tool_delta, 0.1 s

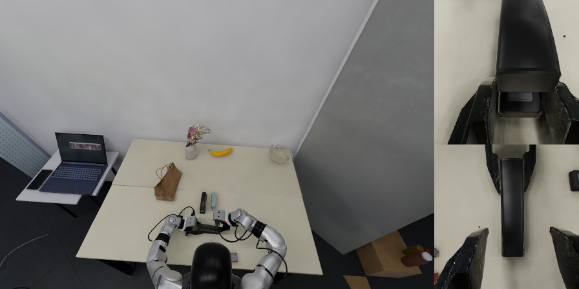R 22 966 341, -64 77 4, 8 1 100, 47. L -60 1048 343, 86 50 -6, -6 -1 -100, 32. Camera 1057, 2 74 68, 100 -2 0

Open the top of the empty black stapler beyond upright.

R508496530501498500503 L502499501500499500468
